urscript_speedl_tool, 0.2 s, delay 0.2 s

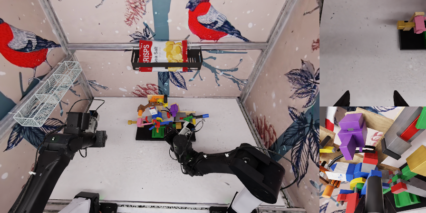R 32 640 467, -29 16 94, 50 87 1, 21. L -287 586 379, 2 80 60, 100 0 -3, 57. Camera 802, -1 72 70, 100 2 0

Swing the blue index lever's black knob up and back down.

speedl(in_tool([-0.011, 0.021, 0.001, 0.00, -0.01, 0.03]), a=5) # right
rq_move(200) # right
speedl(in_tool([0.000, 0.000, 0.000, 0.00, 0.00, 0.00]), a=5) # left
rq_move(97) # left
